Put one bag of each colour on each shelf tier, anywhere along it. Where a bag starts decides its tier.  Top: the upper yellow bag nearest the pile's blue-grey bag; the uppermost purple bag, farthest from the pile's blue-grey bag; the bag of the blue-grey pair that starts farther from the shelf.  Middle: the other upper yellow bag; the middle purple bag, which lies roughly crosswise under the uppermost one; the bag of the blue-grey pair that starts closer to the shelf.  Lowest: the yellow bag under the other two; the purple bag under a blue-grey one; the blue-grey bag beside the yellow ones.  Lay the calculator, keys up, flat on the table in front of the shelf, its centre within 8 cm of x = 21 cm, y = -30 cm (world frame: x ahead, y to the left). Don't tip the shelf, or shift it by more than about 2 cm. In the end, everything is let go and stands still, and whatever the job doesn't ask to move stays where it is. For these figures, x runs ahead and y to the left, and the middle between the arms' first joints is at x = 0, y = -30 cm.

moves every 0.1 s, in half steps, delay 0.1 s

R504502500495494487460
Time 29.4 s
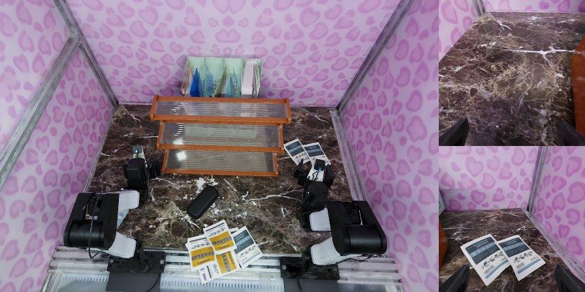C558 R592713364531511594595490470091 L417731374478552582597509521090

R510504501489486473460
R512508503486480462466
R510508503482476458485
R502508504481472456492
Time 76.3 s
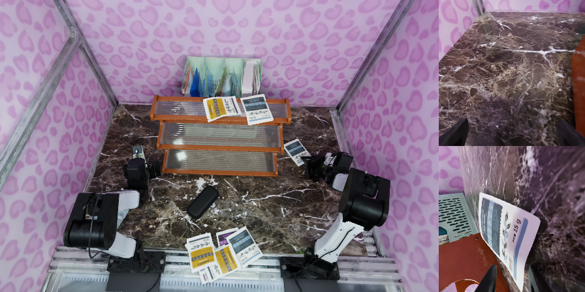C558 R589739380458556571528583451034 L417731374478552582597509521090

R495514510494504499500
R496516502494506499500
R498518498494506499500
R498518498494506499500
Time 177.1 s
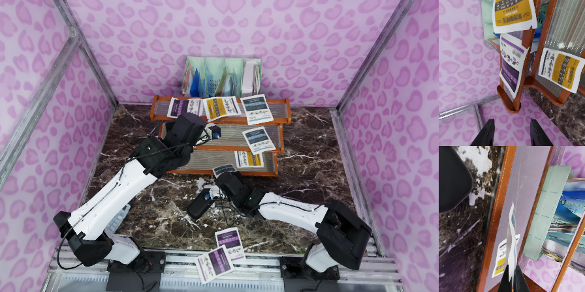C558 R507717353481563575477423559003 L469655366488551585507586450036

R465496579511494513499
R467494567511492513499
R470492557511492513499
R473490549511494511499
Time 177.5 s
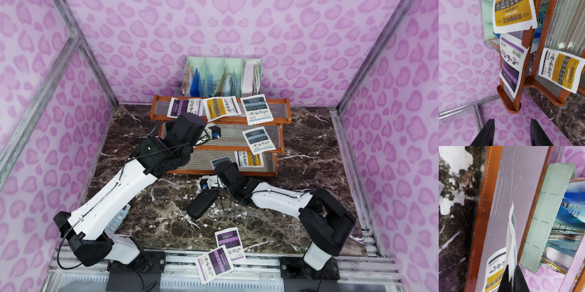C558 R504720363480563575477423559003 L469655366488551585507586450036

R478486540509496511499
R480486536509496511499
R482488534509496511499
R484492535509496509499
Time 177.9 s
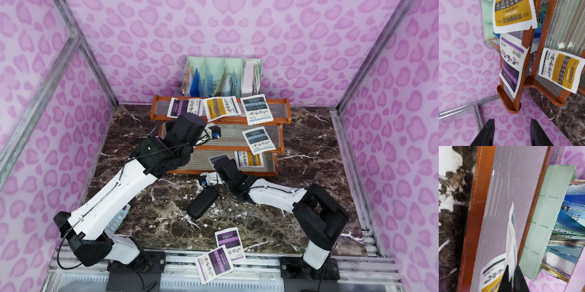C558 R503722366479563575477422559003 L469655366488551585507586450036

R484494533509496509499
R484492533509498509499
R484490533511498509499
R485488529509498509499
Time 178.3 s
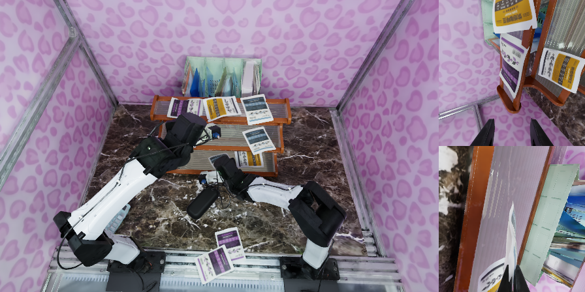C558 R502723369479563575477422559003 L469655366488551585507586450036

R490488523509498509499
R490486519507498509499
R490486519507498507499
R490486519507498507499
R490486519507498507499
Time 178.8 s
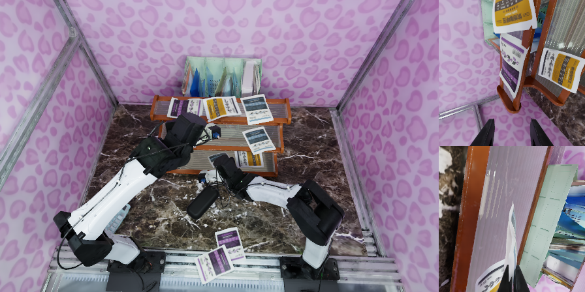C558 R502724370478562575478422558003 L469655366488551585507586450036

R492486515507498507499
R493488511507498507499
R493490507506498505499
R498496504
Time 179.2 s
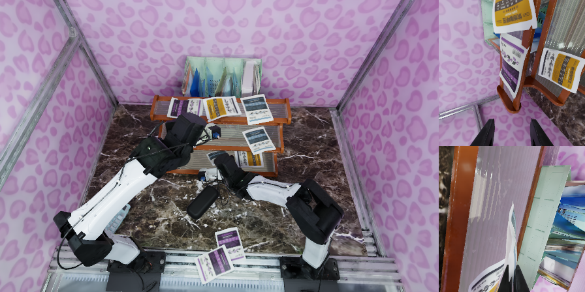C558 R501722372476559577480419555003 L469655366488551585507586450036

hold
R502504498
R502506496
R502506496
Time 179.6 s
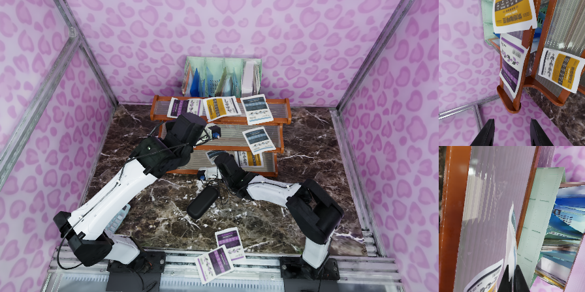C558 R500721372475558577480419555003 L469655366488551585507586450036

R502506496
R502506496
R502506496
R502506496
R502506496
R502506496
R502506496
R502506496
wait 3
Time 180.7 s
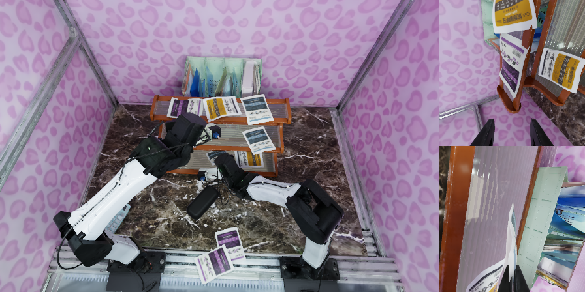C558 R501722372475559577480419555003 L469655366488551585507586450036

hold
R500518498500500500532
R500538498500500500532
R500552496500500500521
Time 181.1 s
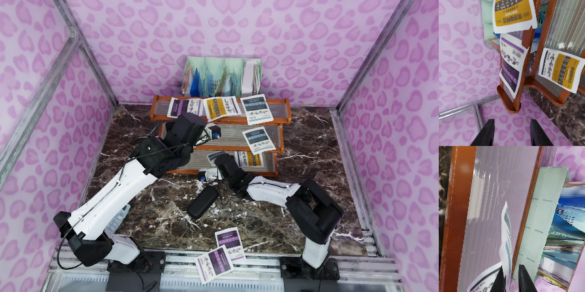C558 R501723372476559577479419555023 L469655366488551585507586450036

R500552496
R500522478503500506500
R500496460505500509500
R501456438507500509500
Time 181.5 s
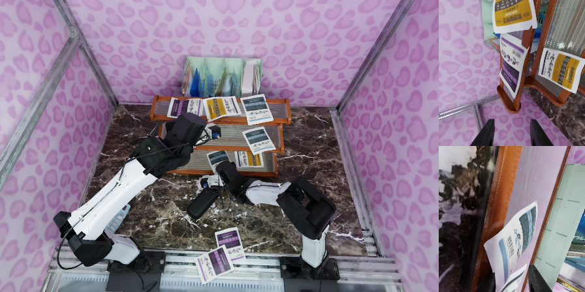C558 R503734369477562575477421557034 L469655366488551585507586450036

R505430418506500505500
R510398411504502504500
R517380413506506505500
R520414442504508502500
